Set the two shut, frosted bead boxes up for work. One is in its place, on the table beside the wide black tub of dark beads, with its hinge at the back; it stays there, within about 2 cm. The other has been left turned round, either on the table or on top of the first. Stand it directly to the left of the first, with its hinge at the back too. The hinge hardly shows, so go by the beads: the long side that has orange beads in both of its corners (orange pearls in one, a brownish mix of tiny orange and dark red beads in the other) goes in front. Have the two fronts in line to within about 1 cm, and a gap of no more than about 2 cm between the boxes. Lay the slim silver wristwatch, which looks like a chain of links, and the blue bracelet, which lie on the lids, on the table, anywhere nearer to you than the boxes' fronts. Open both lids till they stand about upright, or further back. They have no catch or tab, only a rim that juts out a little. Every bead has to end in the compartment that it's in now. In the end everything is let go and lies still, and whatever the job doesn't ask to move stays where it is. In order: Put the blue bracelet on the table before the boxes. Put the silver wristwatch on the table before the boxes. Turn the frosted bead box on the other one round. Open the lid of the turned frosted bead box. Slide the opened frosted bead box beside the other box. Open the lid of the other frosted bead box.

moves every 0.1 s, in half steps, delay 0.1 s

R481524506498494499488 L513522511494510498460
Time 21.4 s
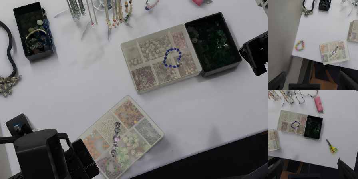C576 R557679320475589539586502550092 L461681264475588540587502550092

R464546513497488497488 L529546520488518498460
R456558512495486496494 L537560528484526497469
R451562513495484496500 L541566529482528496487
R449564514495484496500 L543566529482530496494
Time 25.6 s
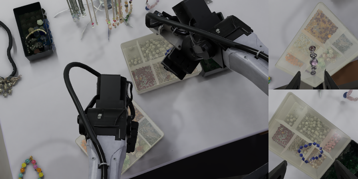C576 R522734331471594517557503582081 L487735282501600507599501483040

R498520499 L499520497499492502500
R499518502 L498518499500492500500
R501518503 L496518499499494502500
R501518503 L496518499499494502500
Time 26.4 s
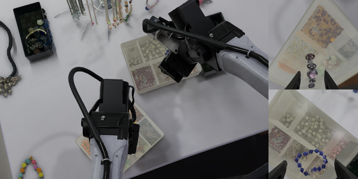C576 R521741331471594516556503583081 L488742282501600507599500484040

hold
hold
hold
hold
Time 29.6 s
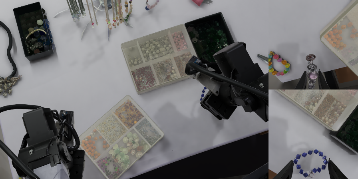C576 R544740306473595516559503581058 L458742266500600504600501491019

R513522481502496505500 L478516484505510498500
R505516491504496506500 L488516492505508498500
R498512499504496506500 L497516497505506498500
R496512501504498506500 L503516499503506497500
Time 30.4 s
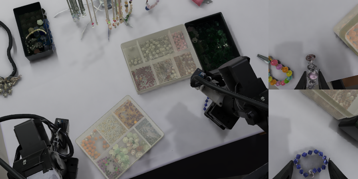C576 R546748303472595517559502581058 L454749264499600506599502488019

R496510499 L503514497
R496504499 L503508497
R496500499 L503504499
R496498501
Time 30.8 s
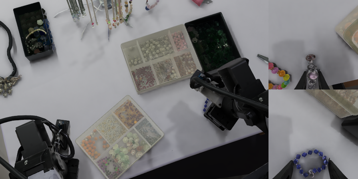C576 R546750303473595517559503581058 L454751263499600505599502488019

R496498501
R496496501
R497496501
hold
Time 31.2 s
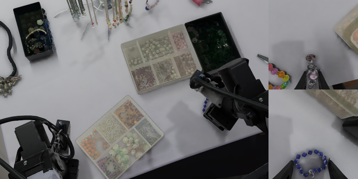C576 R546750302471594516558503581058 L454751263501600506599500486019

hold
hold
hold
R499498502500500500522 L500500500500500500521
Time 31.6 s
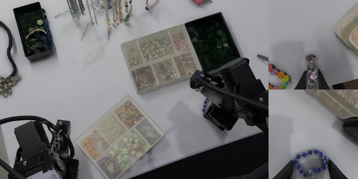C576 R546750302471594516558504581058 L454751263501600506599500486019

R499498502500500500522 L500500500500500500521
R499498502500500500511 L500500500500500500511
hold
hold
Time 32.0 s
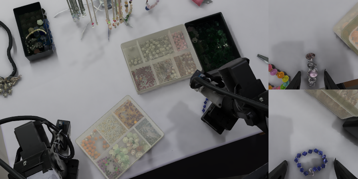C576 R546750303471594516558504582079 L454751263501600506599500486039

hold
R501464496497504497500 L499464502504486499500
R505430491493508496500 L501430503506472500500
R474406483496512499500 L505402535511460499500
R443404476500518500500 L501380585521452505500
R433428462498520499495 L504398605523452506495
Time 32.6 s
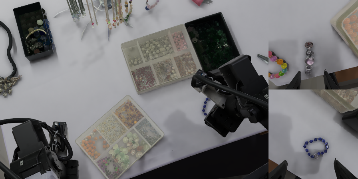C576 R546741298475596510559507581079 L455744263502600504600498497039

R435448461497524497495 L516426601518456502495
R444458466497526497494 L520452585511458499494
R443470463498528495494 L520480583507458498494
R440484458496528494494 L521494586507458498494
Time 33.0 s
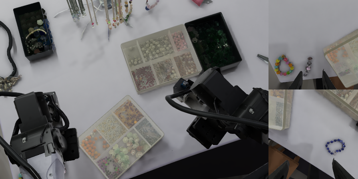C576 R534732289475597507561510578072 L457734278499599513599499516031

R443492457494526494494 L520504583507460498494
R445504456494526494494 L516516571508466501494
R443512455496526494494 L513524561509470503494
R443518455496524494494 L512528551508474503494
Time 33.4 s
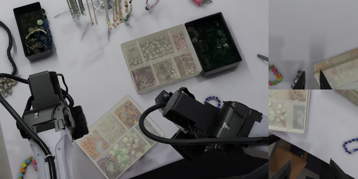C576 R525732280479598503566512574063 L460738289499599514595497531022

R446526467499524497494 L513536530505480504494
R452532479501520498494 L511540512503486503494
R463534485501518498494 L510544495499492504494
R475526492503514497494 L508536490495494502495
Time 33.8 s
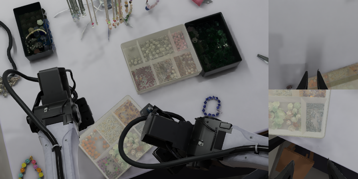C576 R517737273481598501571513569054 L462745294498598519592495538013

R485526499503510497494 L506520494495496502495
R492528506505508498494 L503506499497496503495
R497532508506506496494 L504502501499498504495
R507534504504504493494
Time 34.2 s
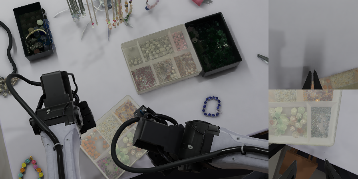C576 R513740273479598501574515566045 L462748293499599517592495539001

R509534503503504491494
R509532505504504493494
R509532505504502493494
R511532506504502493494
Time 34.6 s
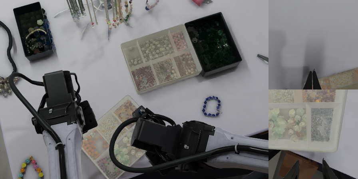C576 R512743273479598502574515566036 L463748293498599517592495539000

R511528506503502492494
R513522505504502493494
R512518502504502493494
R512516502504502493494
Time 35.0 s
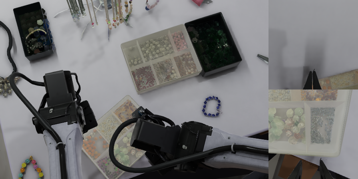C576 R512745273480598501574514566027 L463748293497599516592497540000

R511514504504502493494
R511514504504502493494
R509512503504502495494
R506508502503502497494
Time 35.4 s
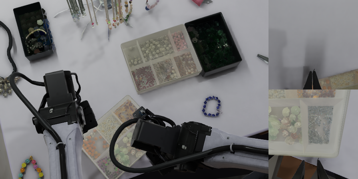C576 R513746274481598502574512566018 L463748293497599516592497540000

R502504501501502498494
R500502500501502498495
R499500497500500500495
R499498497500500500495
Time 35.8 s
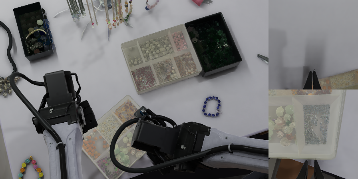C576 R514747274483598504575511565008 L463748293497599516592497540000

R499498497499498502495
hold
hold
hold
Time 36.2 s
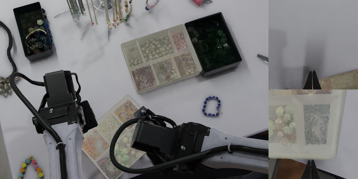C576 R514747274483598504575511565000 L463748293497599516592497540000

R488498511499498502507 L510498489
R478496522 L520498477
R477496536500492500500 L511498455501486498500
R473492548504484501500 L495486446505470498500
R474488552506476502500 L489480435504460495500
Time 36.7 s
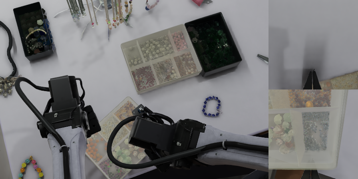C576 R513748276485599503575509566000 L464750290496599516591497541000

R469486559508472503500 L489484427503456492500
R462486561508470503500 L495488428503456492500
R460486562508468503500 L501490430503456492500
R458486562508466503500 L510492434501458490500
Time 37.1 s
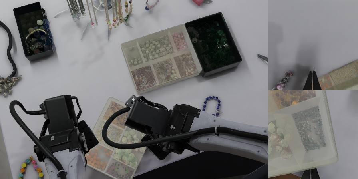C576 R511749283486599503567507574000 L463749279494598516581496558000

R456486561509464505500 L516494436501460490500
R452486560509464503500 L525496439501464490500
R449488556508462503500 L531494445504466489500
R447488556508462503500 L540494452504468489500
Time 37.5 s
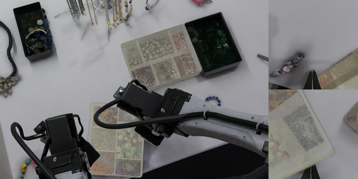C576 R506748292486599505555504584000 L464749270493599515569494572000

R448490554506460502500 L548492459504472489500
R449492550506458500500 L557492469504476489500
R446492545506458500500 L562492473505478487500
R446494541504456499500 L567492478505480487500
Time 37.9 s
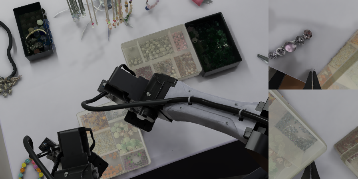C576 R500748299487599506539500592000 L470749263493599515559492580000

R445494536504456499500 L571492484505480487500
R443496531504454501500 L572492493505482487500
R445496525502454501500 L572492499503482486500
R445498519503452499500 L571490508502480488500
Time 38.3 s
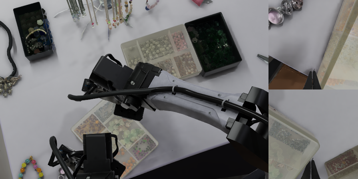C576 R492748305487599507520496598000 L481749262495599515555490583000

R444498515503452499500 L571490514502480488500
R461500510500464500500 L548490514503484491500
R474498502499476502500 L525486515504486493500
R484498497497486503500 L509482516506490494500
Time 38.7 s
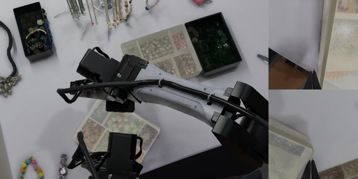C576 R487748308487599507500493600000 L490750261497599513549490587000

R487498495495492502500 L507482517506494494500
R494498506495494502500 L501482504506496496500
R498498518495494502500 L494482494506496496500
R503470522511494504500 L494470494519498488500
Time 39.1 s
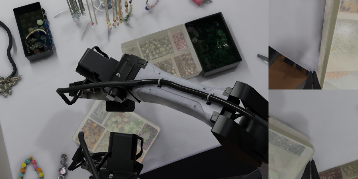C576 R486748308487599506498493600000 L490750261498599513548489587000

R503440522526494505500 L494460492532500481500
R506434521528496505500 L498466489527502484500
R526424522540494507540 L500466487528506480500
R547426516546492507540 L500466487533508478500
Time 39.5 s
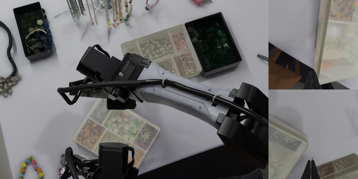C576 R487743311485598514495485599011 L489744261505596528544473586000

R576440511550492502540 L498462489538508475500
R589450511552494501540 L499462491538512475500
R575464511541496497540 L503476491528512480500
R578468508540496495521 L501480492528514480540
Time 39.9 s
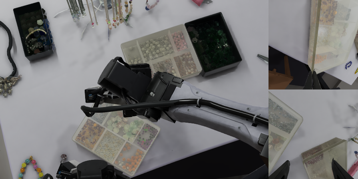C576 R498736311480590537492460591086 L487737261516586549538449577000

R581470511543496498506 L497480497532512479540
R574472506537496498500 L497482497529512483540
R575466509540496499500 L497482497530514481540
R580468508544496500500 L492480499534514480540
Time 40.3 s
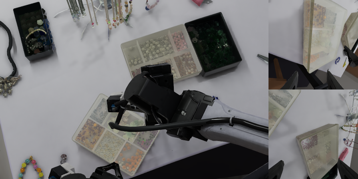C576 R507733311477583551490446583092 L485734262523577560534436569059

R575476504537498496500 L494484498529514483522
R578474506538498494500 L500484500534516482506
R582474507542496495500 L499484504539516479500
R575478504535498495500 L501492498530514481500
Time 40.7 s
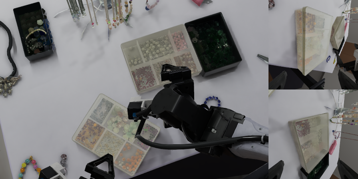C576 R518730311473570566490430571092 L480732265530563572529422556090

R576476507536498493500 L510500497529516478500
R573480508535498495500 L508502501531514479500
R578484508534500495500 L510506497528512480500
R556488509523502493500 L516506491517512482500
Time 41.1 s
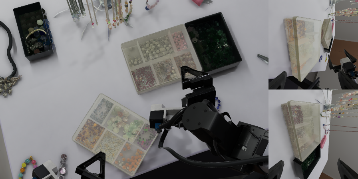C576 R528727311469556577489418556092 L478731267536547581524412540090

R547492505520502492500 L516506491513510481500
R542494506519502494500 L510506495514508484500
R545492505518502496500 L511510493512506483500
R540494505516502495500 L511512491508504484500
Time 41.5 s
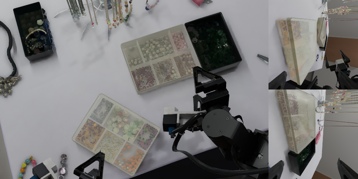C576 R534725311468547582487412546092 L478732268541536584521407529090

R536494506514502496500 L512510489505504485500
R532498505511502498500 L508508490505504485500
R528498503511502498500 L507508492505504487500
R525498502511502499500 L507508492505504487500
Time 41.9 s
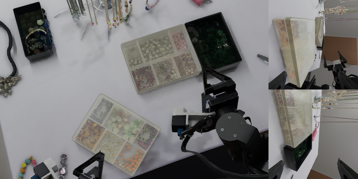C576 R538724312468542585487409540092 L478733269543530585517405525090

R523500501509502499500 L508508490504502489500
R518500502 L508506488501502490500
R514502503 L509506486499502491500
R511502504 L506502487500502494500
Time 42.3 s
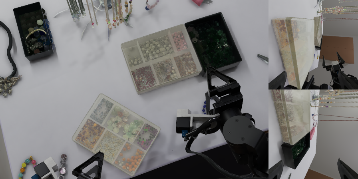C576 R540724312468539587486408536092 L478734269544527586514404523090

R511504504 L506502489
R509504503 L506502489
R508502503 L505502491
R506502502 L502500494
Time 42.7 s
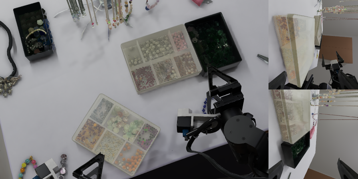C576 R541724312469538587486408536092 L479734268545526585513404523090

hold
hold
hold
hold
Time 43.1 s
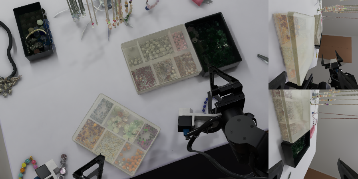C576 R541724312470538587487408536092 L479734268546526585512403523090

hold
L501506511500502500500
L502510518500504500500
L504512518
L507504522
L506498525
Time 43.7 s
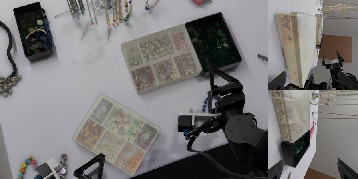C576 R541724312470538587487408536092 L480736269547525585512403522090

L504500527
L501500528
L499498527
L497496527
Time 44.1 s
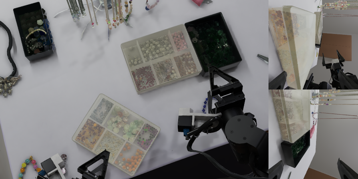C576 R541724312470538587487408536092 L482736271549525584512403522090

L494494523
L490494522
L489494520
L491492520
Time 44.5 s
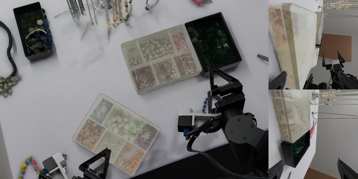C576 R541724312470538587487408536092 L482736271548526584511403523090

L492494518
L492492518
L491496514
L495496509
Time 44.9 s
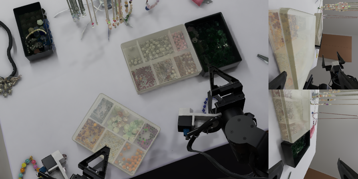C576 R541724312470538587487408536092 L482736273548526584511403523090

L497498508
L499498504
hold
hold
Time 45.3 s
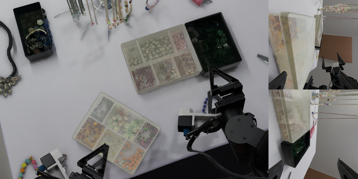C576 R541724312470538587487408536092 L481736274547526585512403523090

hold
hold
L500500500500502500460
L500498500500502500460
L501498498500502500460
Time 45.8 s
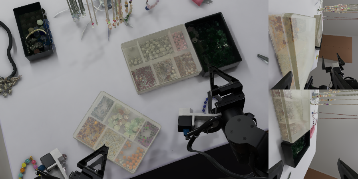C576 R541724312470538587487408536092 L481735274547526585512403523060

L503500497502502501475
L503498497502502501487
L503500497
L503502497
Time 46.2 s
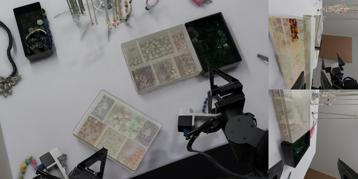C576 R541724312470538587487408536092 L481735274547526585512403523027

L503502497
L503502497
L505488510
L507476523
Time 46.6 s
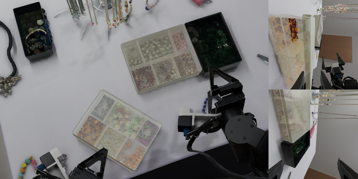C576 R541724312470538587487408536092 L481735274547526584512403523027

L512444538502500501509
L515416548503498503509
L520396564505494504517
L524390578505490504513
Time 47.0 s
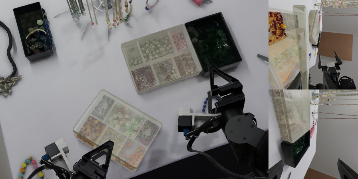C576 R541724312470538587487408536092 L485728279551527581513404524038

L526402589502488501513
L530418593501486498507
L528442592499484497500
L525468589497484497500
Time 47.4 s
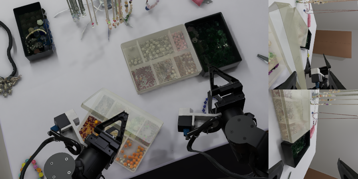C576 R541724312470538587487408536092 L494712291553525581516403519054

L515490575492482497500
L510498563494484498500
L502498549496484499500
L498498537499486497500
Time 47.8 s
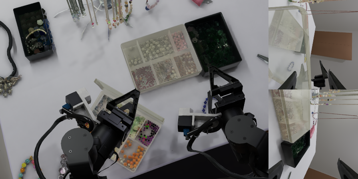C576 R541724312470538587487408536092 L499711302552527581515404522054

L477490500499488497500
L460482469499490497500
L459480459501492498500
L466492452489496507481
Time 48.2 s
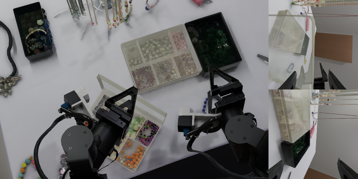C576 R541724312470538587487408536092 L496710301549527583514404523054

L475518449470500515481
L472518452467502522491
L464488469480502529500
L458484473482504534500
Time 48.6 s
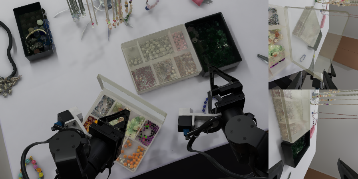C576 R541724312470538587487408536092 L493717290549549573517413547036

L455498470479504535500
L453508471477502536500
L452516473474502538500
L454524480470502538500
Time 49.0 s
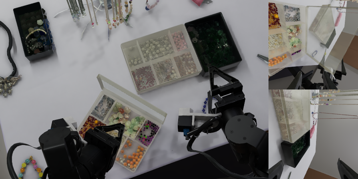C576 R541724312470538587487408536092 L490718282545567559529427562036

L453534482466502537500
L456540485464500538500
L460542486462502538500
L465544490462502538500
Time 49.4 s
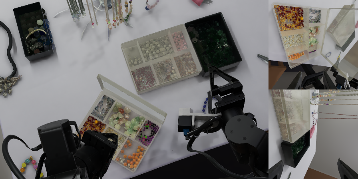C576 R541724312470538587487408536092 L486723277537584541539446575036

L467546491460502537500
L469552492460502537500
L468556493458500536500
L471558492458500536500
